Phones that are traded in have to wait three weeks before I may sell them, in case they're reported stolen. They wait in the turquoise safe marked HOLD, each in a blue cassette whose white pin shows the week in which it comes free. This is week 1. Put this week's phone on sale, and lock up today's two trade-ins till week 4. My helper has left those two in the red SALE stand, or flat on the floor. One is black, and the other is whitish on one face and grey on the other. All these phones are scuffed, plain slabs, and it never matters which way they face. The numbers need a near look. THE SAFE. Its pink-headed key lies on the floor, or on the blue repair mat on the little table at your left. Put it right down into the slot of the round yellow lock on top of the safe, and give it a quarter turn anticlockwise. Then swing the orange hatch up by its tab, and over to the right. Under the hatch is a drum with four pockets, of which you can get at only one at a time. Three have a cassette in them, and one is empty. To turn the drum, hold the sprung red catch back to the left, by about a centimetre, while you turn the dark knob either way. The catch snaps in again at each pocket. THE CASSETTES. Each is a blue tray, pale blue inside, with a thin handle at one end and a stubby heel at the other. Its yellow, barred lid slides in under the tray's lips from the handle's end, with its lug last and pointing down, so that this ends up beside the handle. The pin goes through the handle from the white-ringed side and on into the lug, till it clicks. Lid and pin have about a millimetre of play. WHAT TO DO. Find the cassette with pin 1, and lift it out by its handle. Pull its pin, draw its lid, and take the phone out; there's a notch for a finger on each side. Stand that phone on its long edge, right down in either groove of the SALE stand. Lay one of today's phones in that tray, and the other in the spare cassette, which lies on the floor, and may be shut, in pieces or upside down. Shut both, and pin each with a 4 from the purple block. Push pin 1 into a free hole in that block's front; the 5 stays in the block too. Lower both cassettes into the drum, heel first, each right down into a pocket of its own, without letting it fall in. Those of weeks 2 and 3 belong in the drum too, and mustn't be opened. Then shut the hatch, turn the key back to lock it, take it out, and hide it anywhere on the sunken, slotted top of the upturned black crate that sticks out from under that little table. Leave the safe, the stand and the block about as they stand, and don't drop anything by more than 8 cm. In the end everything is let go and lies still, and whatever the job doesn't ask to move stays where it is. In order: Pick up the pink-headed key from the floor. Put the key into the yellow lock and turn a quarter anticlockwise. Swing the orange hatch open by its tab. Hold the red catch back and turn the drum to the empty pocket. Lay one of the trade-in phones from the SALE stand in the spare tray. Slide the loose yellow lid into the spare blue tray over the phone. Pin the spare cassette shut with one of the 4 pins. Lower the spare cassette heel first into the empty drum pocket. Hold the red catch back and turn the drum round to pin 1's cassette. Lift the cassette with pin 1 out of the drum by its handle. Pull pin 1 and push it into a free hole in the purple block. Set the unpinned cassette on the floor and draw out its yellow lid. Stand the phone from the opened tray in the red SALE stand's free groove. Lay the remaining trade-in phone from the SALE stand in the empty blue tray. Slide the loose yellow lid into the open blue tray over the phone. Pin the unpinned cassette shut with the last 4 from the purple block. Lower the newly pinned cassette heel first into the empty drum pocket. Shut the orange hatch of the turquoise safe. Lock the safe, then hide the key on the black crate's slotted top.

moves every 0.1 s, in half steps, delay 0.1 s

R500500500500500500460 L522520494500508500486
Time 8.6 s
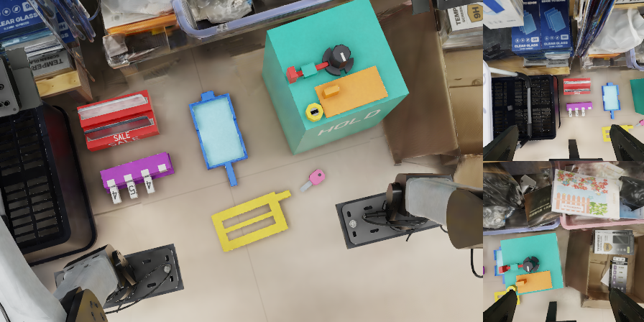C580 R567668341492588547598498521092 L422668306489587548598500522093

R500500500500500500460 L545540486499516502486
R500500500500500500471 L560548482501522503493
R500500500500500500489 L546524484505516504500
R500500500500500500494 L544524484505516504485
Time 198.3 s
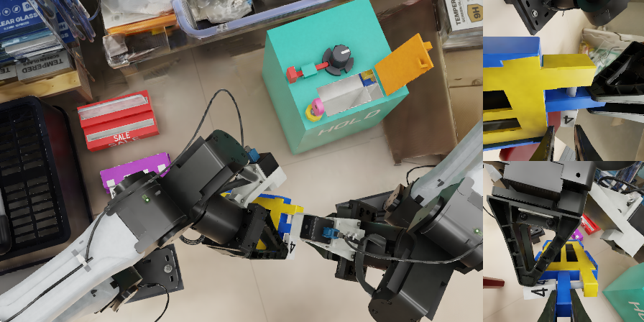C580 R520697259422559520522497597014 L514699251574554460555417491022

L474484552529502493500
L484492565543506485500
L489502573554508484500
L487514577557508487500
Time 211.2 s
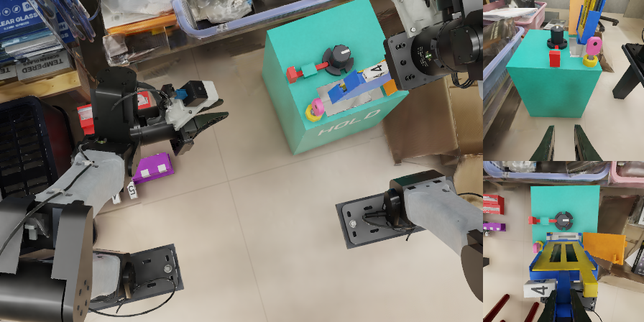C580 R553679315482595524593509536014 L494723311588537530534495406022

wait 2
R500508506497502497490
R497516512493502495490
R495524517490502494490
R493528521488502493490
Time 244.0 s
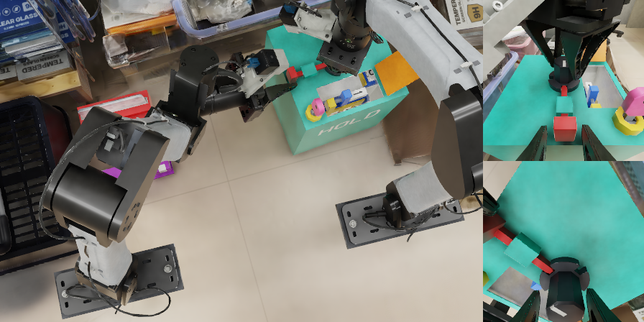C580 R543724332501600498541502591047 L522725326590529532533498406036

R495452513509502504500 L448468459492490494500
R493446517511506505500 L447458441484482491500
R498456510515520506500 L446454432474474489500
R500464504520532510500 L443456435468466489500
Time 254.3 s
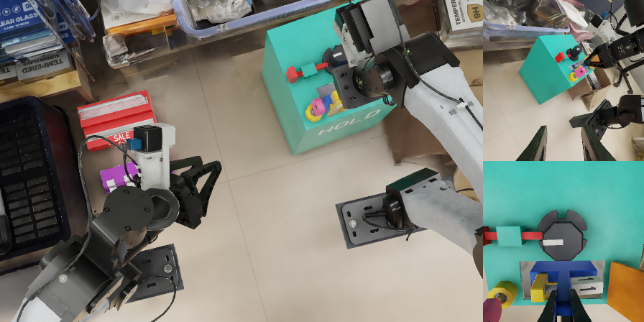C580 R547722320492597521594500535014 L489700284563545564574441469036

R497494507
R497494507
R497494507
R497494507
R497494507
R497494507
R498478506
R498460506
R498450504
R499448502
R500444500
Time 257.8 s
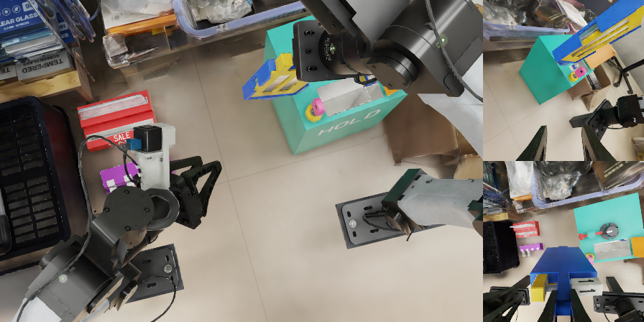C580 R521668314474592530596523515014 L489700284563545564574441469036

R438562472461522505490 L497508507480478490500
R440576466455522505490 L494508510477472488500
R441588465451522503490 L494508510474468485500
R454588465452518500490 L494506510477472488500
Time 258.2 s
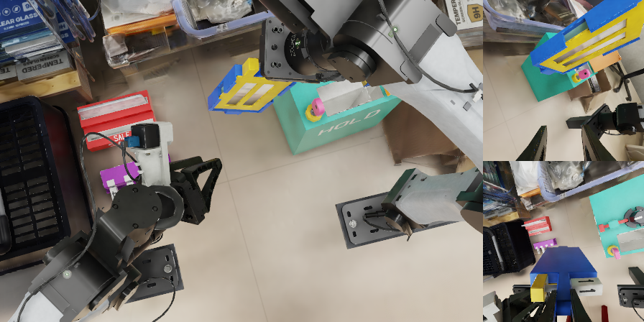C580 R510672313468592521595533502014 L489701285559549564574435481036

R457600463447516497490 L493508512476468486493
R455606462444518500490 L493508512472466484493
R467590465451514499490 L492506508478472486500
R469598459444514498490 L494506510478470486500
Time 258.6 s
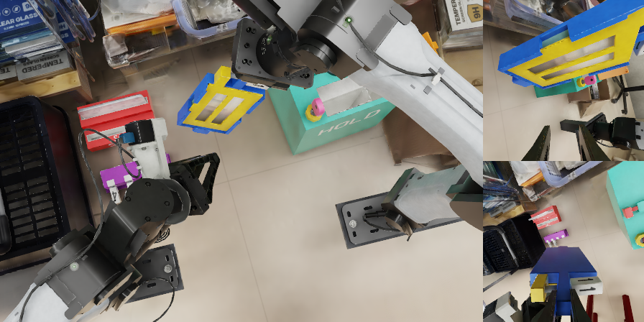C580 R502681312463592509592538489014 L489703287553554565571430501030

R467600460441516501490 L494506510474468485500
R460612461435518505490 L494510510468462482500
R464618457429518503490 L494510510468462482500
R481594453440514499490 L494506508478470484500
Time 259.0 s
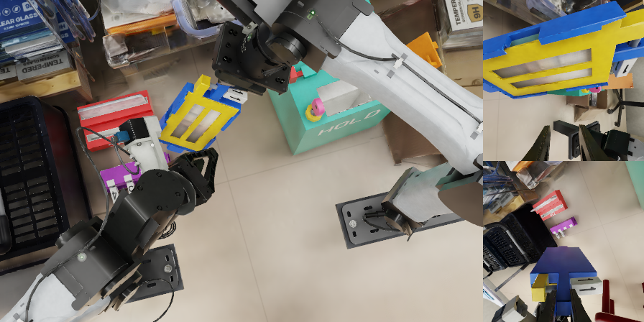C580 R494691311456590495588541475014 L488704288547561564565427521030

R486582451444512498490 L496504509481474488500
R487574453448510500490 L496506509483476489500
R488576456448510500490 L496508509484478491500
R495578455450508496490 L494508508486480492500
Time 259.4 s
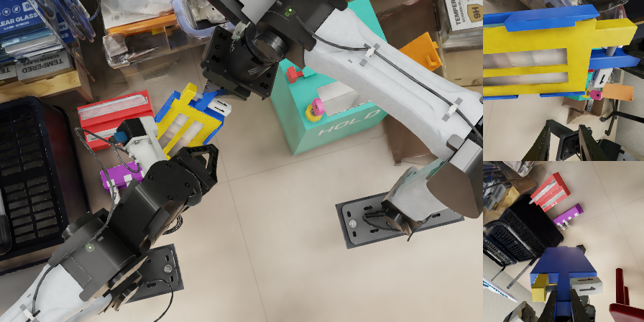C580 R489698310451586484584541464014 L489706289544565562558427536030

R500570454453506498490 L497508512489484495500
R501560455458504497490 L501510513492488499500
R504556454458504496490 L504512512493492501500
R506556455458504496490 L505508515496494500500
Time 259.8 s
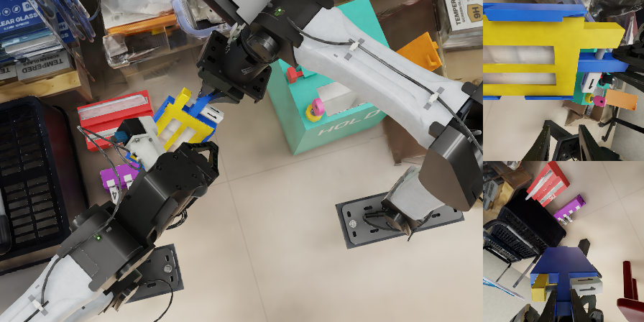C580 R487703310448582477581539457014 L489708290540569560555429545030

R506558455458504496490 L505504515498494499500
R508558456460504496490 L507504514
R508554456461502495490 L506504511498496499500
R512546455464500494490 L503502508
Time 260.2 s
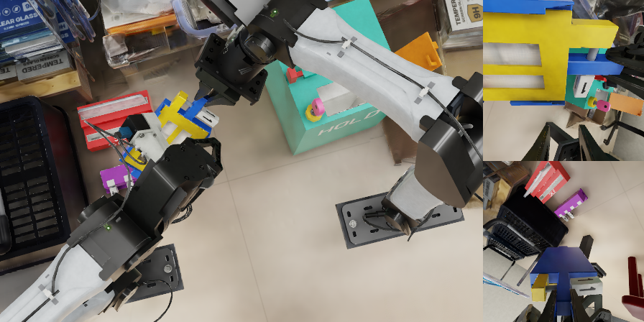C580 R485706309446580474580539453014 L489710292538571559555431547030

R513542458468500493490 L502498505
R515538459471500492490 L500494504
R515538459471500492490 L500492504
R515538459473500493490 L500492504
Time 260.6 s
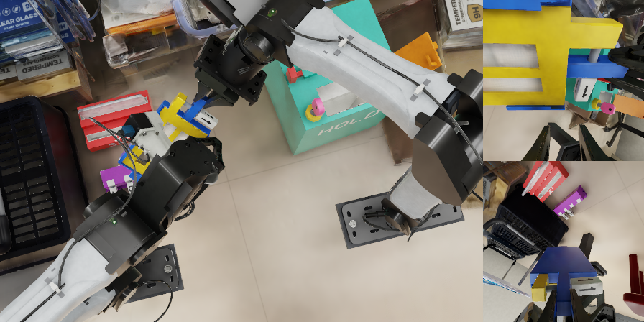C580 R485707309446579471579537452014 L489712292536573558556433549030

R513532464476498494490 L501492503
R508520475482498497490 L501494503
R502506484489498500490 L501496503
R503502488494500500490
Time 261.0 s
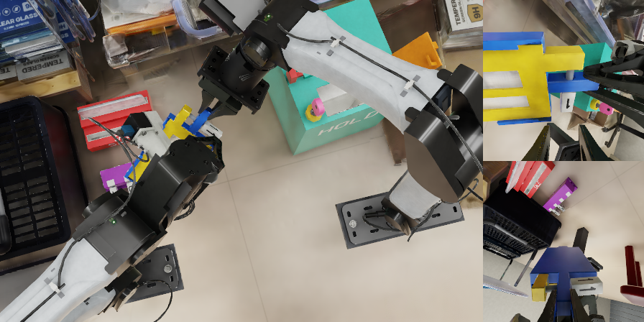C580 R486711305448577464580530449014 L490711293537572559555432549030

R503502493
R503500497
hold
hold
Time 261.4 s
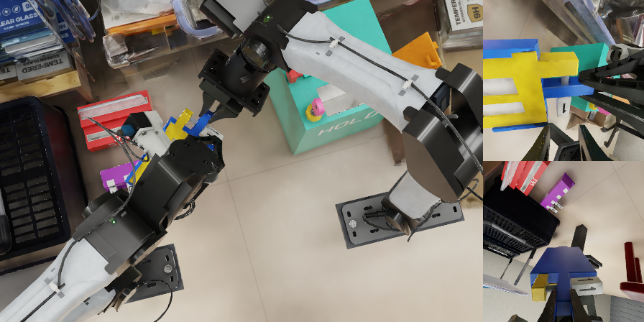C580 R486712304448577462580529448014 L490711293537572559555432549030

hold
hold
L500502504500500500495
L503504508500500500495
L505508509
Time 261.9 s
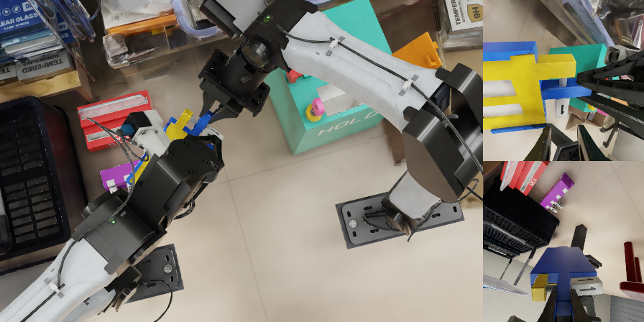C580 R487712304448577462580528448014 L490711293537571560554431549027

L505514509
L503514503
L503514499495502502500
L502512496495502502500
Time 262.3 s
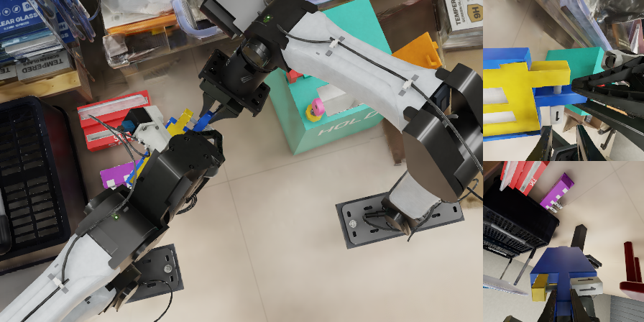C580 R487712304448577462580528448014 L490711295537570561553430549026

L502512496497502503500
L502510496
L502510496
L502510496
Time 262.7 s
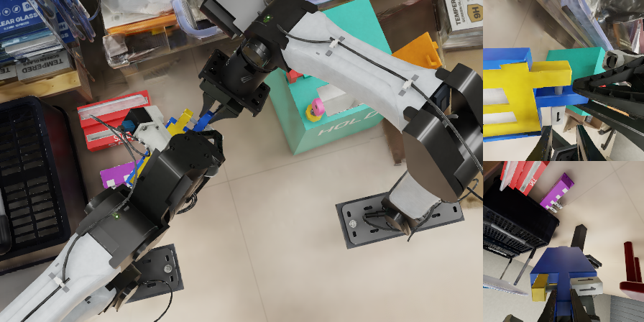C580 R487712304448577462580528448014 L490711295537571560553431549026

L502508496
L502506496
L502504496
L502504496
L501504498
L499504497
L499504497
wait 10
L501506503497500501500
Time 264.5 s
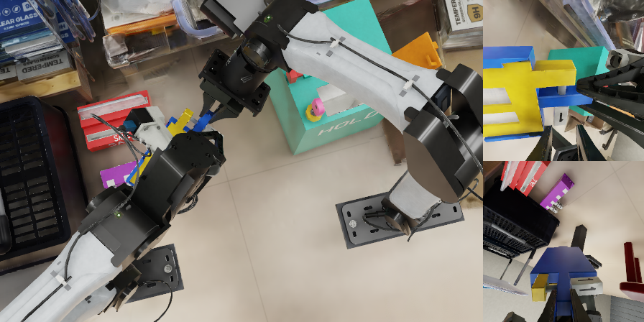C580 R487711304448577462580529448014 L490712295536572560554432550026

L505510509
L503510508
L505512509497500503500
L504514510
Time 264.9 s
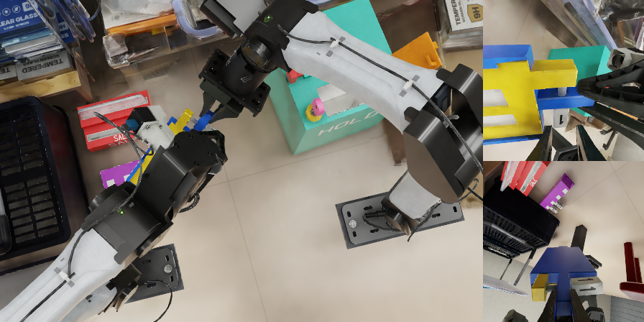C580 R487711304448577462580529448014 L491713295536572559554432550026

L504514510
L504512510497502503500
L504516512
L504512512
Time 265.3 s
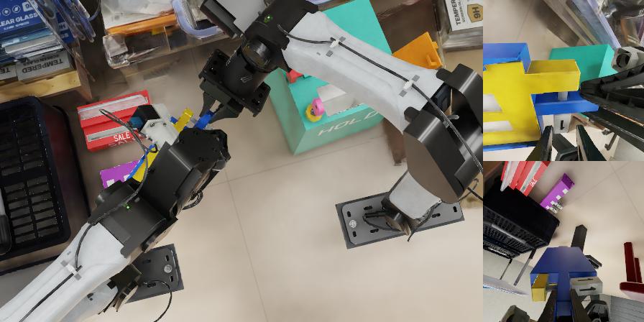C580 R487711304448577462580529448014 L492715296536573558555434550026

L501506509
L497504507
L497502507
L497502507
L498502506
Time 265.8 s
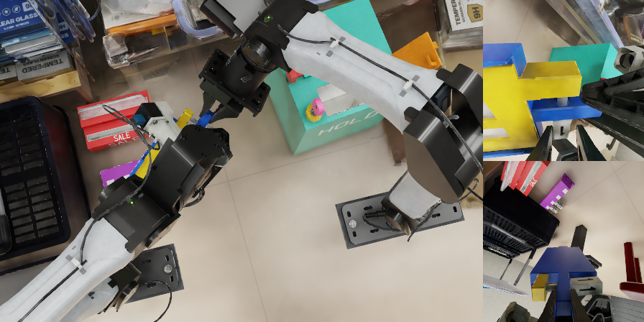C580 R487711304448577462580529448014 L492716297536574557556434550026

L498502504
hold
L499500502500498500475
L499500502500498500475
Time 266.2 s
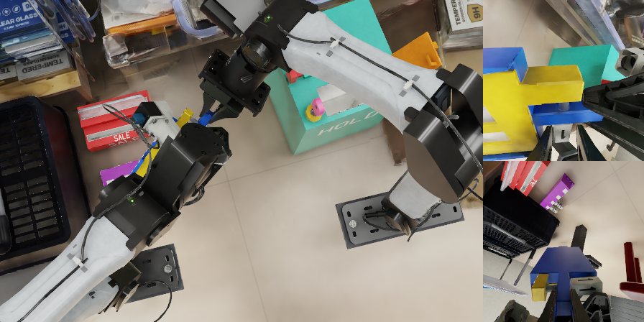C580 R487711304448577463580529448014 L492716297535574557556434551020

L499498502500498500488
L501498503500498500488
L501498503500498500488
hold
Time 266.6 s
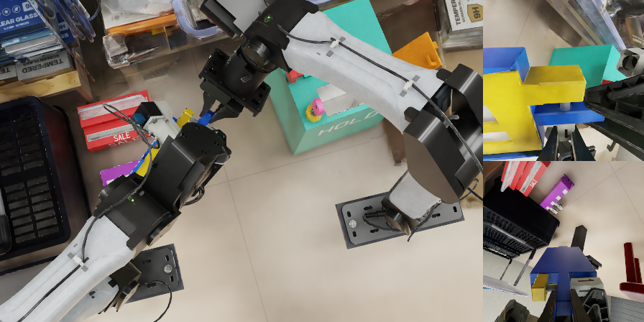C580 R487712304448577463580529448014 L492716297535575557556435551014

L499496502
L499496502
L499496502
L499496502
L499496502
L499496502
L499496502
L499496502
L501496503
L501496503
L499496502
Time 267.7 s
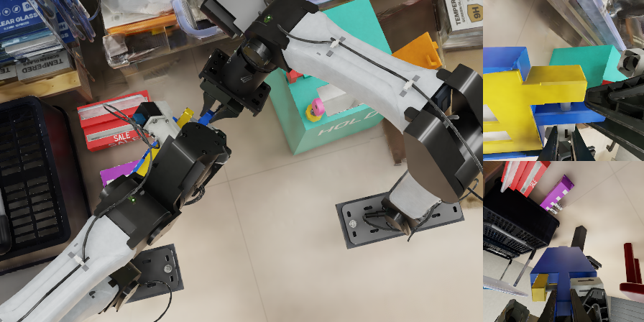C580 R487712304448577463580529448014 L492716297535575557555435552014

L499496502
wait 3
R491488505502500505490 L510500491497506497490
R485478511504500510490 L519504480494512493490
R478470517506500516490 L528508470489518491490
R472460521509500521490 L536514461484522487490
R472460521509500521490 L541516454482526486490
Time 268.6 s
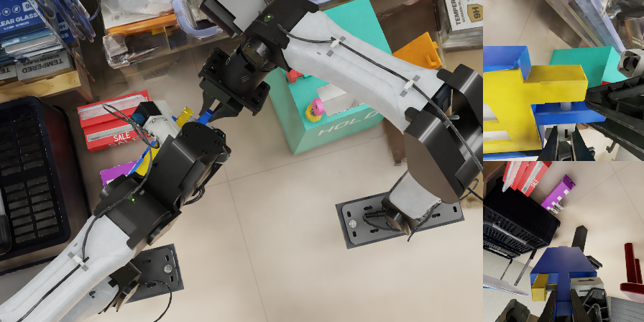C580 R486711304448577463580529448014 L492716298535575557555435552013

R469458522509500521490 L546518448478528484490
R473460519509500519490 L548518448480528485490
R473464517508500518490 L547518450480528485490
R479472513505500513490 L549520451484522487490
R485478509504500510490 L553520451487518490490
R488484508503500508490 L554522453489516491490
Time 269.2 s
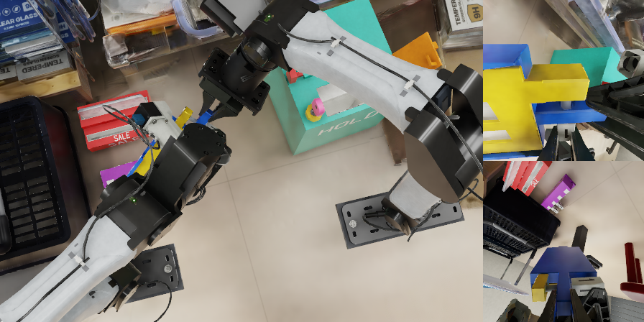C580 R486711304448577463580529448014 L493716297534575557555435552013

R488486508505500509490 L541520463490514492490
R491492507504500506490 L531518472494508493490
R494496504503498503490 L530518474495506496490
R497502501502498501490 L532518476497504497490
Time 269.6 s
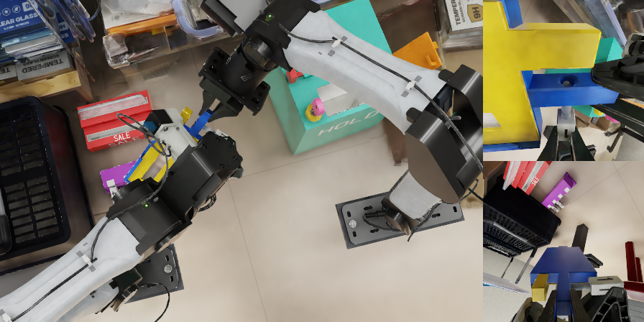C580 R486710304447576463580530448014 L497717294535575557555435552013

R500508500501500498490 L525518482500500500490
R504512502 L510518491501494503490
R506514502 L502516494
R506514502 L499512497
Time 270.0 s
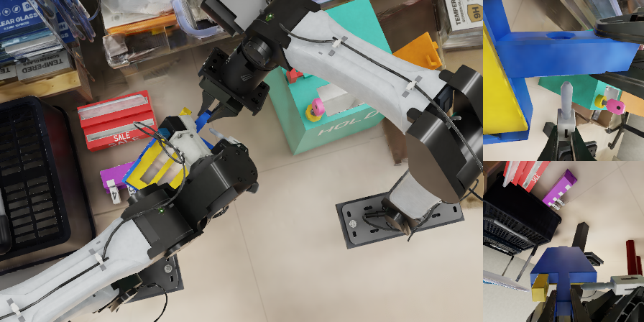C580 R486710304446575462580530448014 L501718292535574557556435551013

R506514502 L500510496
R506514502 L502510494
R506514502 L503510493
R506514502 L501512492
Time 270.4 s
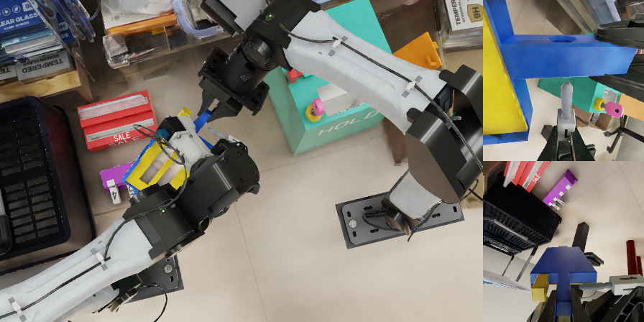C580 R486710304446575462580530448014 L501718293534574559555434551013

R508514501500500494490 L501512492
R508514501500500494490 L499512493
R506512500 L497514492
R507512499 L498510495
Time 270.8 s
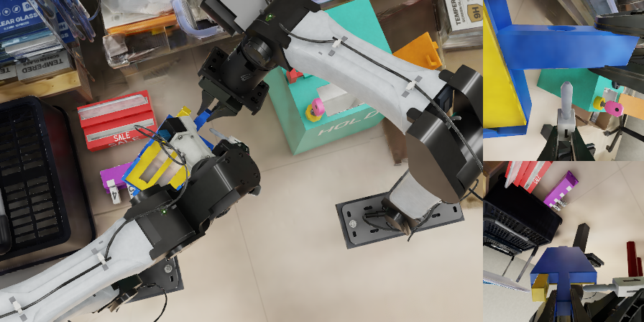C580 R486710304446576463580531448014 L501718292534574558555434551013

R504510500 L500506496
R503506499
R501504498
R501504498
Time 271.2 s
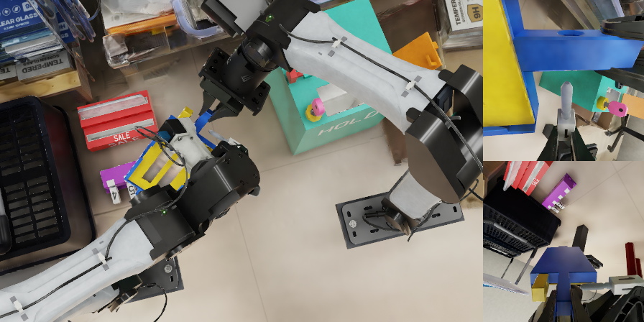C580 R487711304447577463580530448014 L501719292534574558555435551013

hold
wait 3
L496482479499500502490
L492464458497502503490
R528498496497504501490 L504450450492502508490
